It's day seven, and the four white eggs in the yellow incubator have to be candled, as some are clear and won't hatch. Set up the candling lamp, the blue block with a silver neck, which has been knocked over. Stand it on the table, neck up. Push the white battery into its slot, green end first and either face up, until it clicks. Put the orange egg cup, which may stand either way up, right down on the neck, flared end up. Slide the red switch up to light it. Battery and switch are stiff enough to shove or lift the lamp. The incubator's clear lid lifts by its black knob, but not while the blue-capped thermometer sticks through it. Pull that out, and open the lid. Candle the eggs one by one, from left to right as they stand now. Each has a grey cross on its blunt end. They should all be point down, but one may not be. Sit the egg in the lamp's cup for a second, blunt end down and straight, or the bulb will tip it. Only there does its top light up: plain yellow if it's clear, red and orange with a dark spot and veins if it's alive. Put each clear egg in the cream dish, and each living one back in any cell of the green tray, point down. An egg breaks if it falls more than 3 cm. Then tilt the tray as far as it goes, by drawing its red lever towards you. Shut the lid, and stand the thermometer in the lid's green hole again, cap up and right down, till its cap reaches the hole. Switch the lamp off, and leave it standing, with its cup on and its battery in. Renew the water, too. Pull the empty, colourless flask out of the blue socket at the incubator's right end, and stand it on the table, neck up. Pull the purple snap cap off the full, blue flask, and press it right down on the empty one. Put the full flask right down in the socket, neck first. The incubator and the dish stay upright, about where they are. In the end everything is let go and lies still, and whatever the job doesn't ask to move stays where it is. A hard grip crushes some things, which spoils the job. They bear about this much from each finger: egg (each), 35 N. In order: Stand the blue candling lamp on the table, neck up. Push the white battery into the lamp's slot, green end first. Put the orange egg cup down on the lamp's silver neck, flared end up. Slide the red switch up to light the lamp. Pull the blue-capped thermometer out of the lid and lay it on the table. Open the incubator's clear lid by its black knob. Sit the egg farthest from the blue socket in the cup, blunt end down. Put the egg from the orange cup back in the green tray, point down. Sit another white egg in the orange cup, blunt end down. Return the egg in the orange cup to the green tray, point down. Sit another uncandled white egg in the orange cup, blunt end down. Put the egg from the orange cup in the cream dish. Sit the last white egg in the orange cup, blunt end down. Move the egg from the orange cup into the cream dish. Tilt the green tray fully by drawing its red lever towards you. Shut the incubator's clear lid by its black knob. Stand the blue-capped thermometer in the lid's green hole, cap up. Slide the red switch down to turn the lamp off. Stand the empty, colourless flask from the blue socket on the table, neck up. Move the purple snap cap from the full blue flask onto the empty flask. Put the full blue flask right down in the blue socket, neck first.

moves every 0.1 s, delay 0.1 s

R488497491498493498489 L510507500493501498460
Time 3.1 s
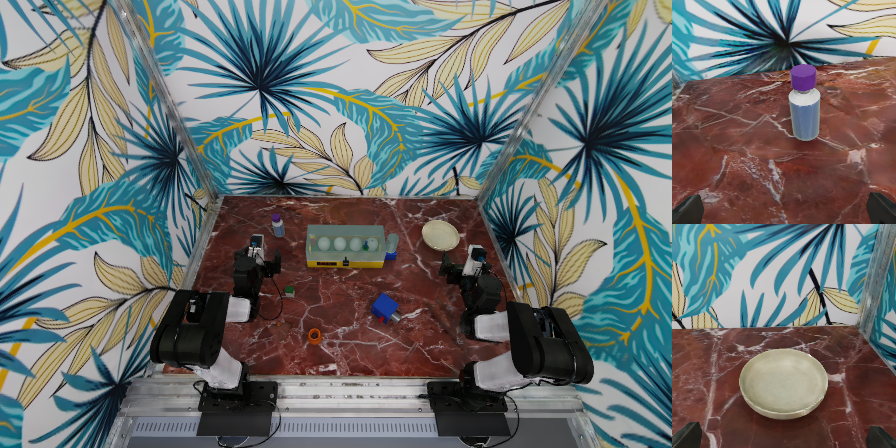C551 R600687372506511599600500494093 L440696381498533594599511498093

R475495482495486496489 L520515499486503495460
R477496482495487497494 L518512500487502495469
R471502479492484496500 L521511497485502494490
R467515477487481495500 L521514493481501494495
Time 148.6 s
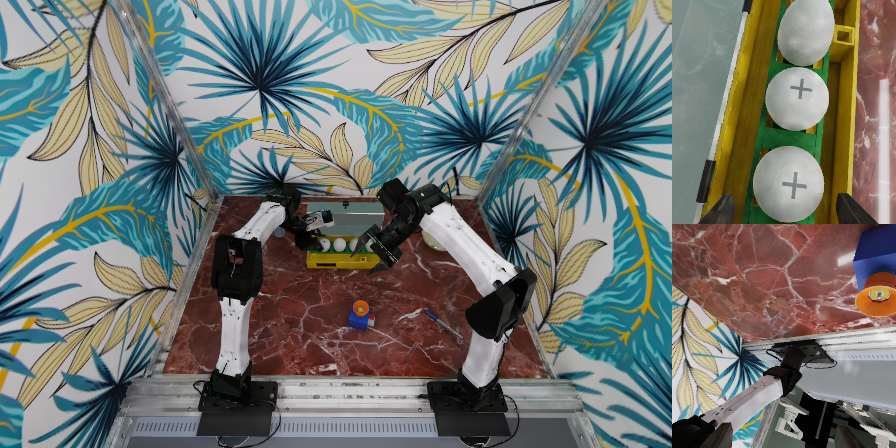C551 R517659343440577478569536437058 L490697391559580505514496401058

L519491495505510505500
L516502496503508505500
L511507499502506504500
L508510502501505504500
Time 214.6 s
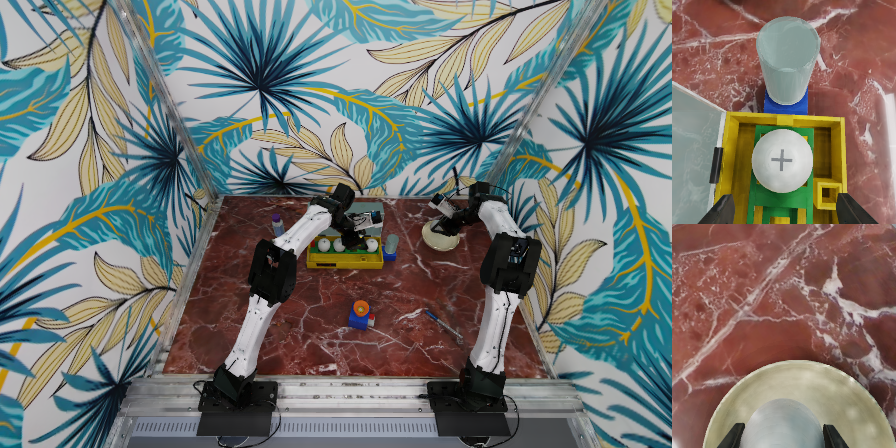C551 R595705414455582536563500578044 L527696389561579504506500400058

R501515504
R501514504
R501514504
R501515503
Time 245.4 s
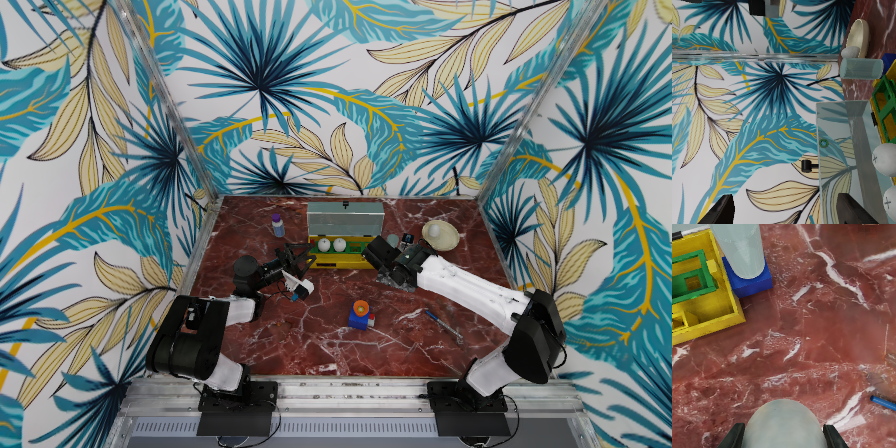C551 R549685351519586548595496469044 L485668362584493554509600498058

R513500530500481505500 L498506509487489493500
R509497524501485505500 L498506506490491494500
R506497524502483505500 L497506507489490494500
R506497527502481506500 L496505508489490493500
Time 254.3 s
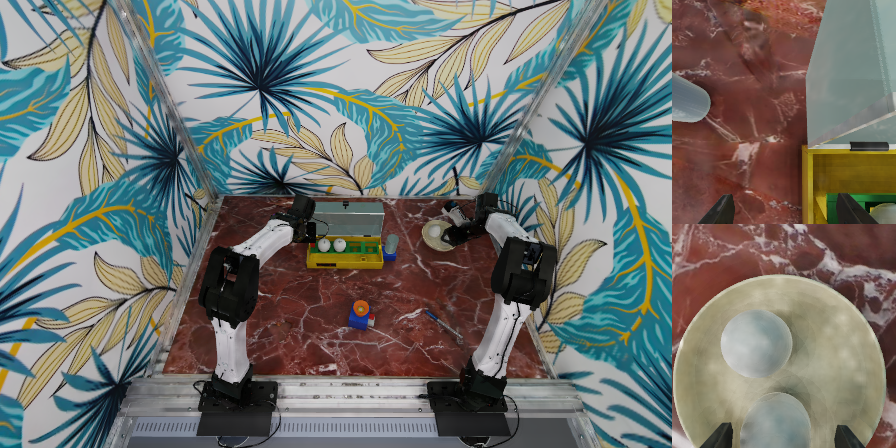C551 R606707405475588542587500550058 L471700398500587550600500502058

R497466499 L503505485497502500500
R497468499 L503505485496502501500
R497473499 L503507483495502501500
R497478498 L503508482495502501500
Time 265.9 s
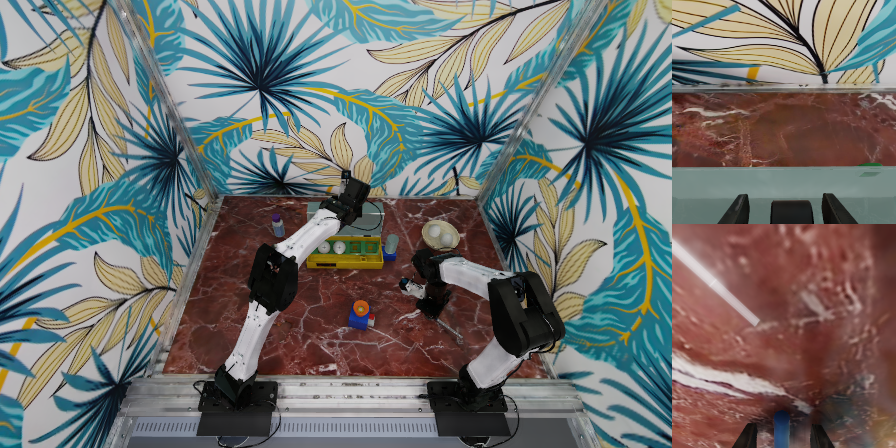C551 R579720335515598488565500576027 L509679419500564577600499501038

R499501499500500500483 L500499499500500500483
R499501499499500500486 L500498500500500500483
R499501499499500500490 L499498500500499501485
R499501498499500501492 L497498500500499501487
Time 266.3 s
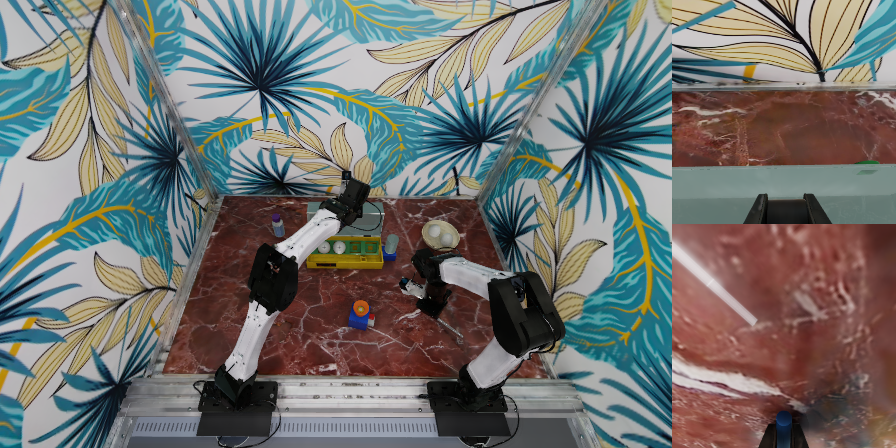C551 R579720336516598488564498576007 L509680419501564576600498500020

R499501498499501501493 L497499499500499501492
R499501498499500501495 L497498499500499501492
R499501498499501501495 L497499500500499501492
R499501498 L497499499
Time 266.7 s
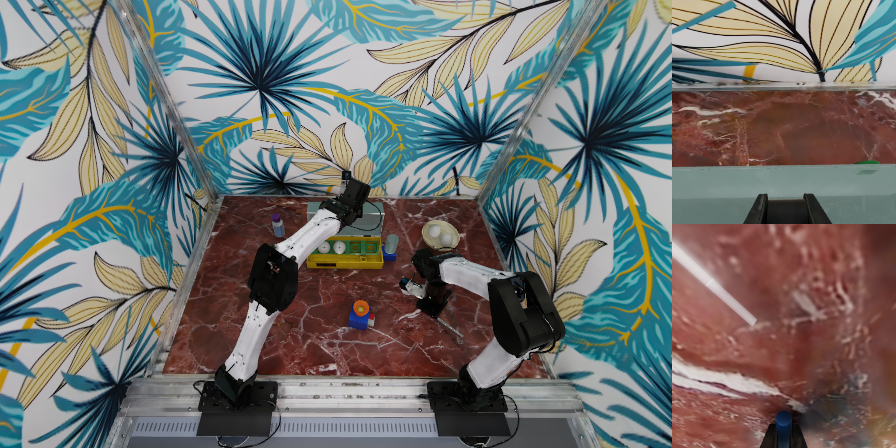C551 R579720336516598488564498576007 L509680419501564576600499500020

R499501498 L498499499
R499501498 L497499500
R499501498 L498499499
R499501498 L498499500
R499501498 L498499500
R499501498 L498499500
R499501498 L498499500
R499501498 L498499500
R499501498 L498499500
R499501498 L501497493
R499501498 L504495486
R499501498 L503494479
R499501498 L500493474
R499501498 L500493468
R499501498 L501493467
R499501498 L500496468498500501490
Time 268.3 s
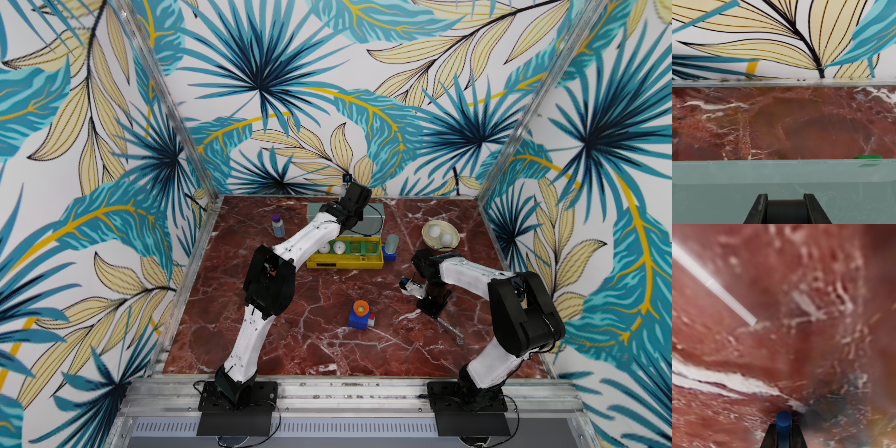C551 R579720336516598488564498576007 L509678413501564577600499500020

R499501498 L500498468
R499501498 L500499468
R499501498 L501501467
R499501498 L501503468
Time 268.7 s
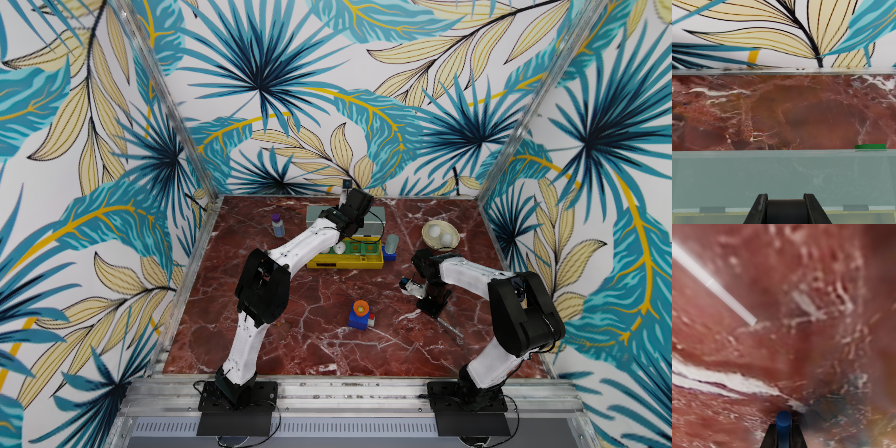C551 R579720336516598488564498576007 L509677405501565576600499500020

R499501498 L501504469
R499501498 L501505469
R499501498 L501507469
R499489498 L501509470499500500490
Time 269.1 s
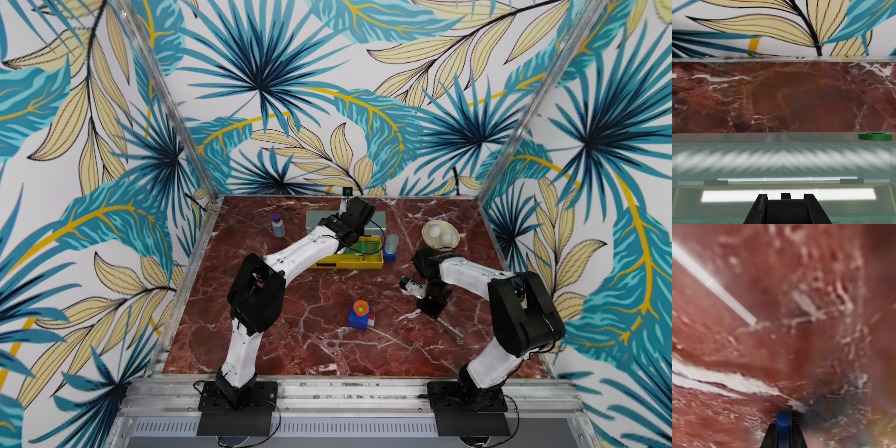C551 R579720336516598488564498576007 L509679398500565576600499500020

R499477498 L501510470
R496464500500500502494 L501511471
R493452505503500503494 L501513471
R486447513508500507494 L501513473
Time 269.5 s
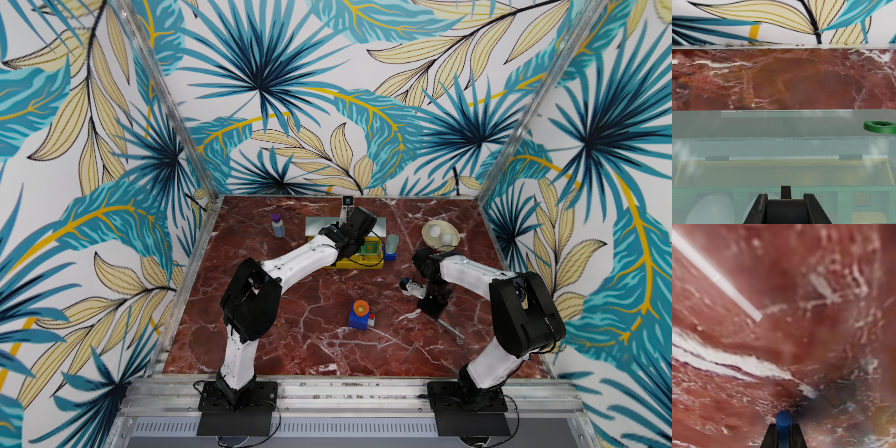C551 R578715335514598486565501576007 L509681391500565576600499500020

R481447516510500510494 L501513476498500500490
R481453515509500511494 L501512479
R477456516510500513494 L501513480
R474457518512500514494 L501515478
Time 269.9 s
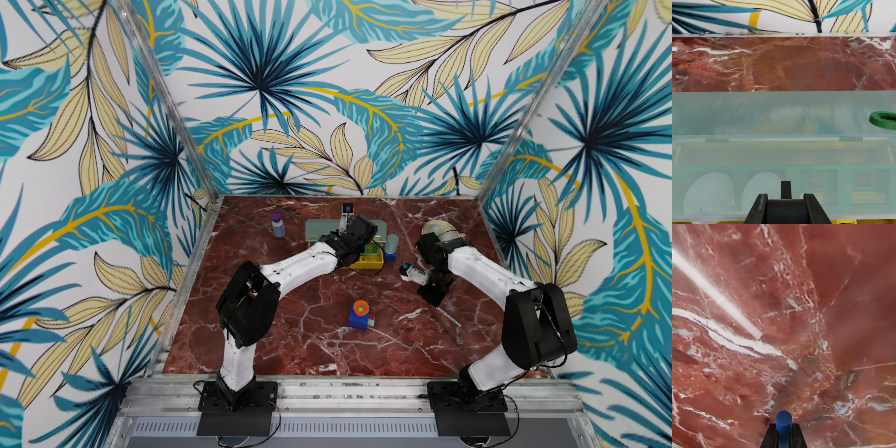C551 R573703341504600494565501576007 L509684387500566576600499500020

R474458518512500514494 L501515479
R472456521514500515494 L501516479
R470455523515500516494 L501517480
R472458522514501515494 L501517481
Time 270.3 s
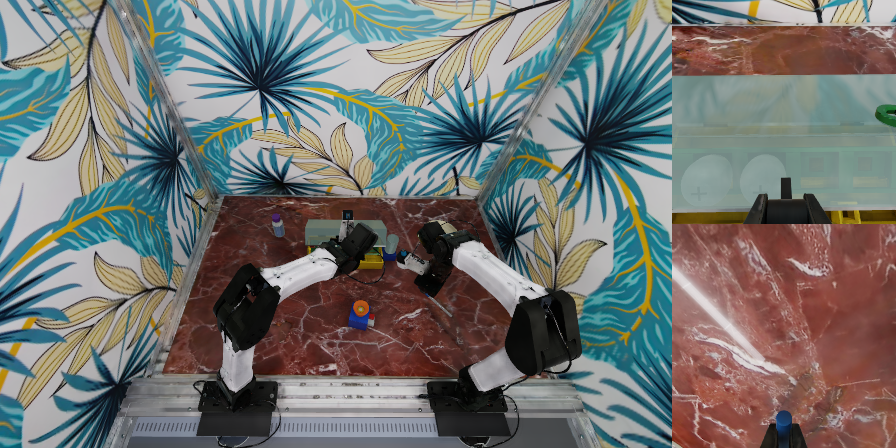C551 R567695346492600503565503576007 L509687383500566575600499500020

R470456524516501516494 L501518482
R468455528517501518494 L501519482
R470456527517501517494 L501518483
R468453529519502518494 L501520484
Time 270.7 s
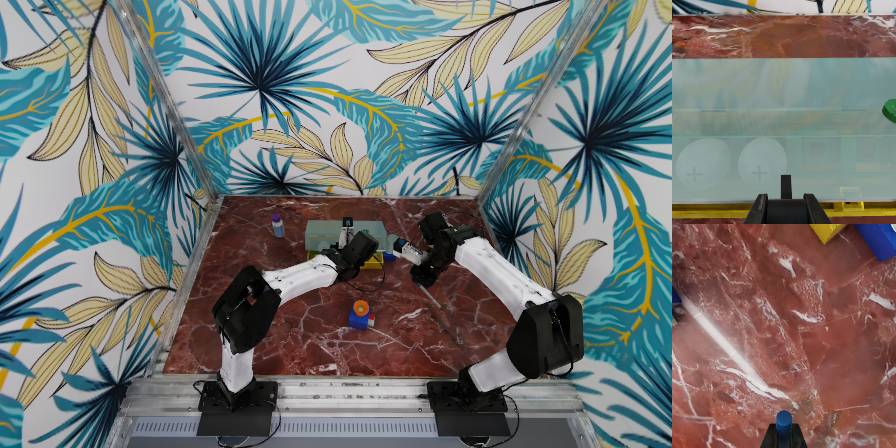C551 R559688352479597512565505576007 L509691379500566575600500500020

R466451530520502519494 L501521484
R468453527519502517494 L502520486
R466451531520502519494 L501521486
R465449533521502520494 L502522487498500500490
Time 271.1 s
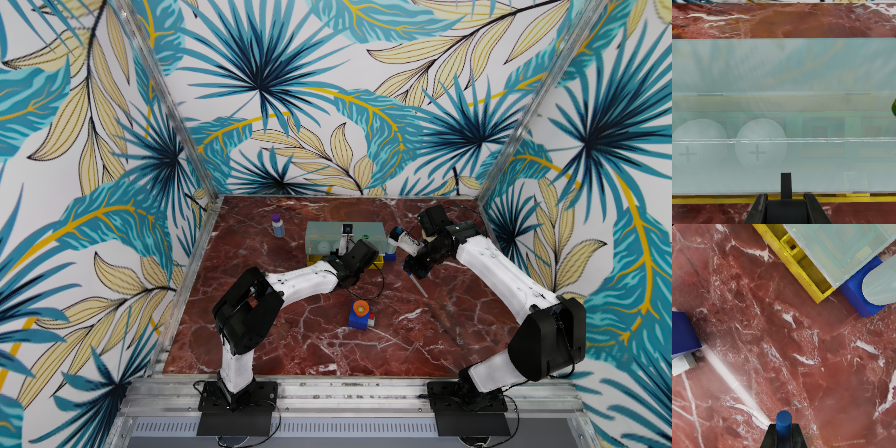C551 R552682357467592522565506576007 L509695377500566575600500500020

R469451530520502518494 L502522487
R467448532521502520494 L502525487
R464445533522502521494 L501530486
R468448530521502519494 L502530486
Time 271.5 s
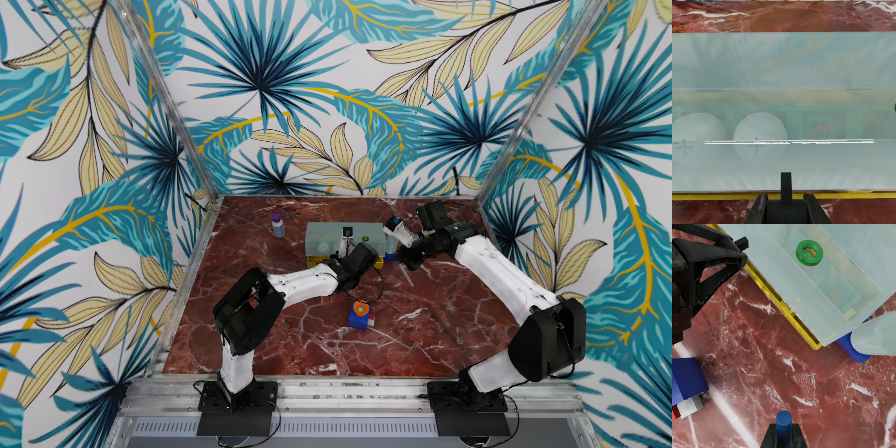C551 R545677364455583532566506575007 L509697376500565576600500500020

R466446532522502520494 L502531487497500500490
R464446533522502522494 L502531488
R469450529520502519494 L502529490
R469454528519501519494 L502525491
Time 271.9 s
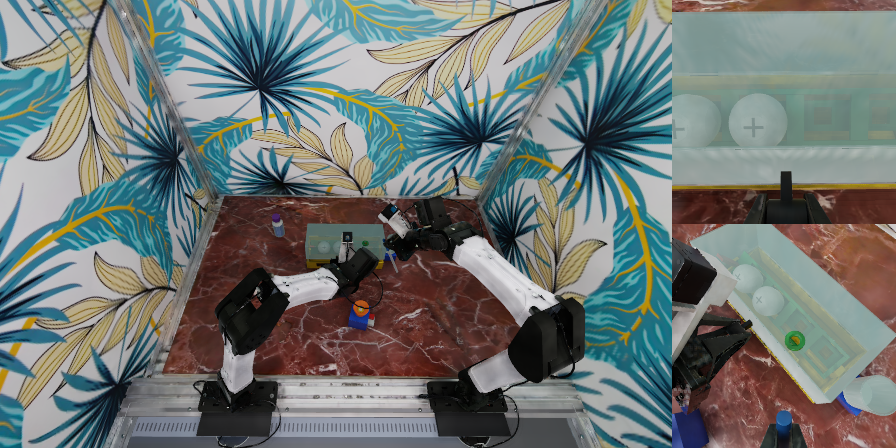C551 R536669372444570544566505575007 L509701374500566575600500500020

R471460526518501518494 L502520493
R472463525516502517494 L501516494
R476467521514501515494 L501516494
R478469519514501514494 L501516494
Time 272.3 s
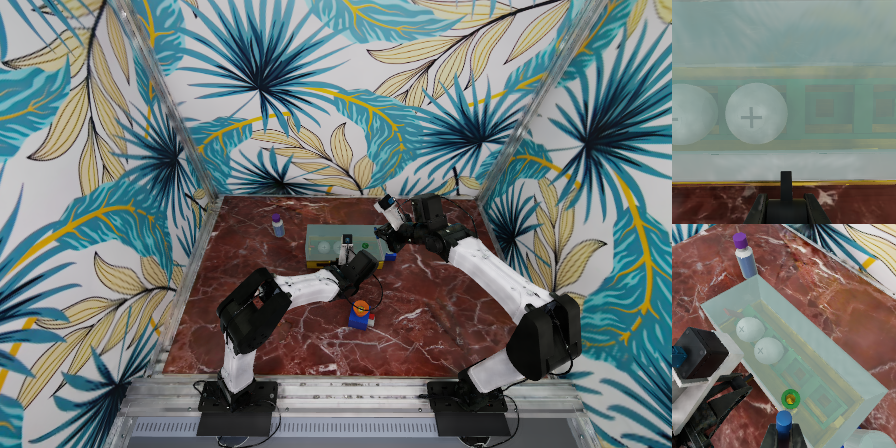C551 R530665378437559551566506575007 L509702373500566575600500500020

R481472517513501513494 L501514495
R482474515512501512494 L501509496
R484475514512501511494 L501504497
R485474512512501510494 L501504498
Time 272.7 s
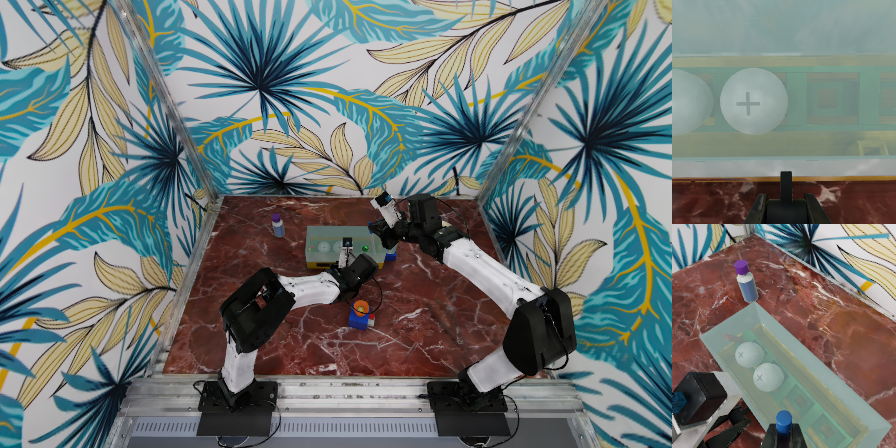C551 R526664381434552554566507575007 L509705373499566575600500501020

R486474511512501510494 L501504498
R486474511511501510494 L501503498
R488474511510501509494 L501503498
R490474509509501508494 L501503498
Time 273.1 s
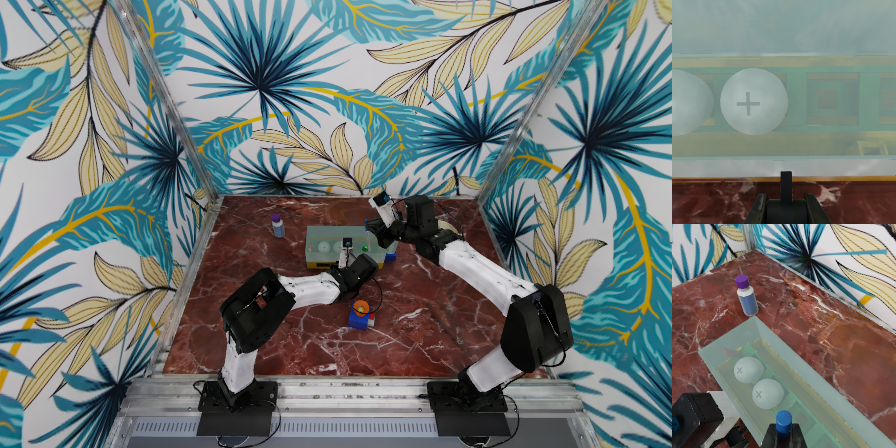C551 R524664383432547556566507575007 L509705373499566575600500501020

R492474506509501507494 L501503498
R493475504508501506494 L501503498
R494476503507501505494 L501503498
R494476503507501505494 L501503498
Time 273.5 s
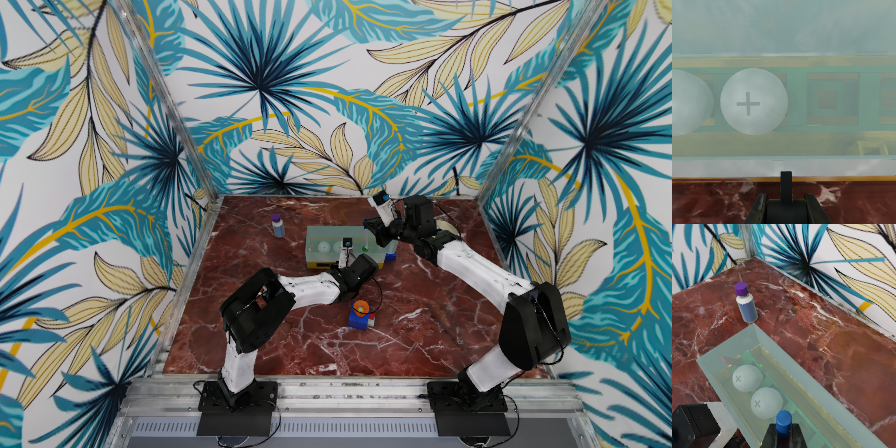C551 R523664384431545557566507575007 L509705373499566575600500501020

R495476504507501505494 L501503498
R496477504507501504494 L501503498
R499481503506501503494 L501503498
R500485502504501502494 L501503498
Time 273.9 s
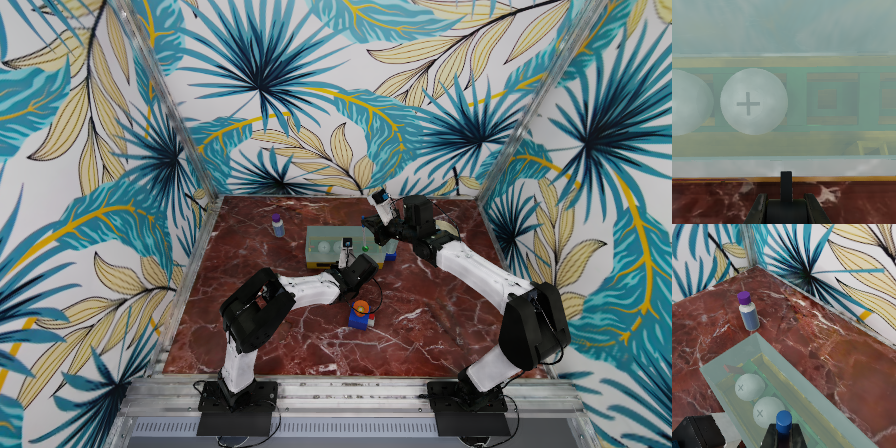C551 R521661385430541559566506575007 L509705373499566575600500501020

R501487501503501501494 L501503498
R501489500 L501503498
R501490500 L501503498
R501493500 L501503498
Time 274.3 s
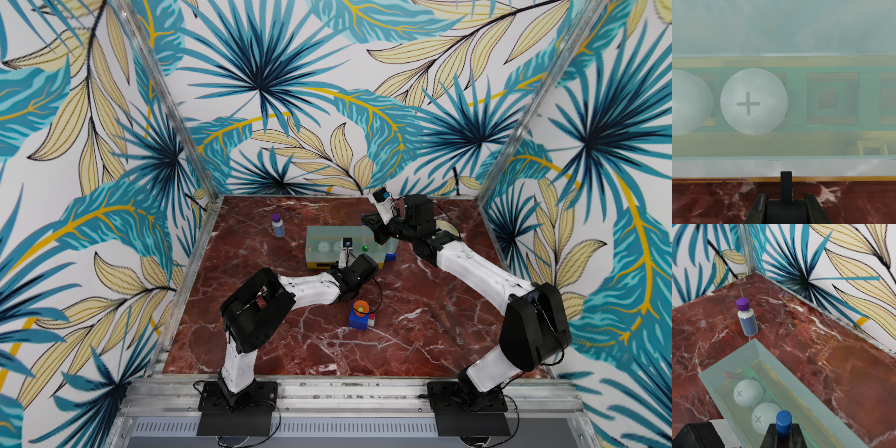C551 R522659385430539560567505574007 L509705373499566575600500501020

R500497500 L501503498
L501503498
R500502500 L501503498
R500502500 L501503498
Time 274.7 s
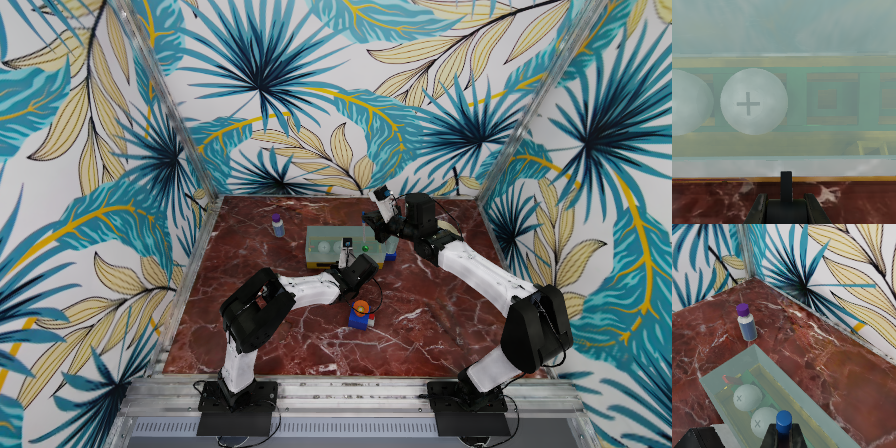C551 R522658385430538561567505574007 L509705373499566575600500501020

R500502500 L500503498
R500503500 L501503498
R500504500 L501503498
R500504500 L501503498
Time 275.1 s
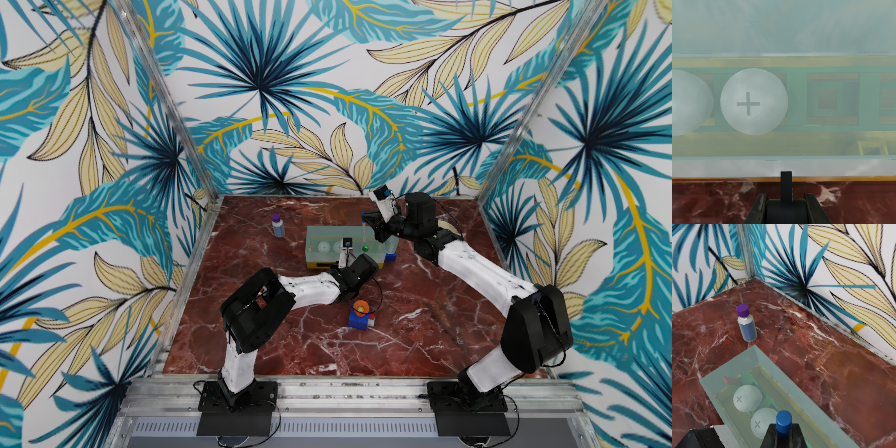C551 R522657385430538561567505574007 L509705373499566575600500501020

R500503500 L501503498
R500503500 L500503498
R500502500 L501503498
R500502500 L501503498
R500502500 L501503498
R502505501 L500503498499501499525
R504508502 L500503498499501499525
R505510501 L501497494499501500517
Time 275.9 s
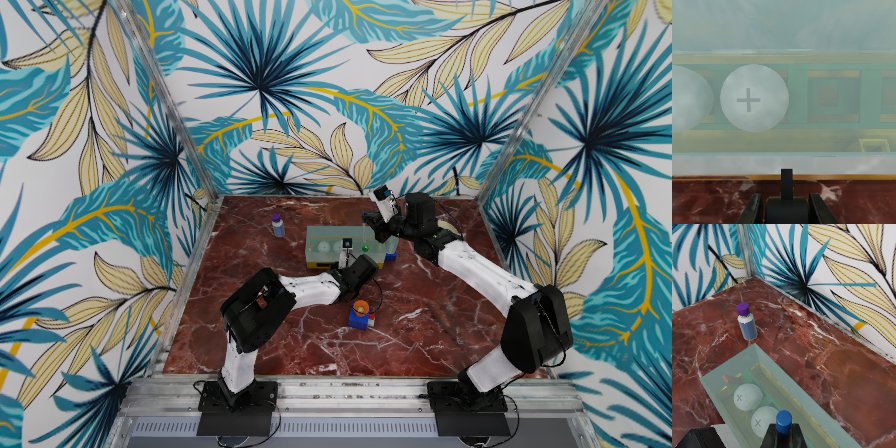C551 R522658385430538560567505574007 L508708371498568574600502501043

R504512501 L504483495501501498500
R503513500 L506476495503502496500
R503512500 L506472496504501495500
R503511500 L504469499505501495500
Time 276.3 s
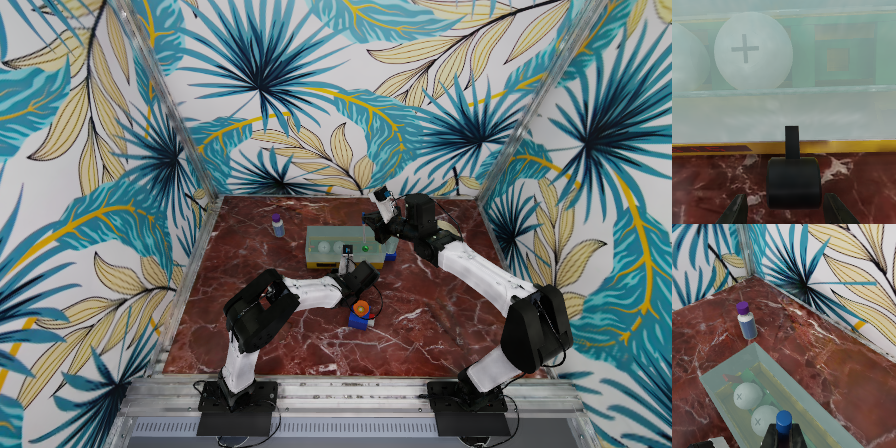C551 R522659385430538560567505574007 L509710367497570571600505500043

R503511500 L504467499505500494500
R503511500 L503469502505500495500
R504513500 L502472504505500495500
R505515500 L502473506506500496500
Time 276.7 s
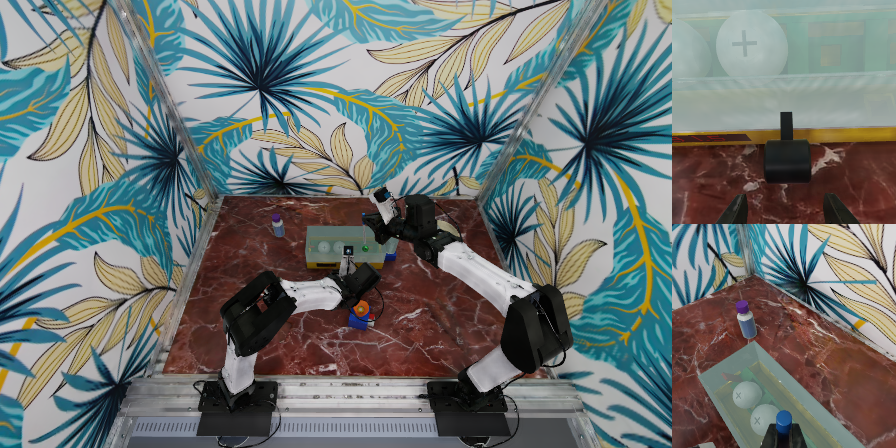C551 R522659385430538561567505574007 L509709365497571571600504500043

R505515500 L502473507506500495500
R504513499 L503473507506500495500
R502509500 L503473507506500495500
R502508500 L503476507506500496500
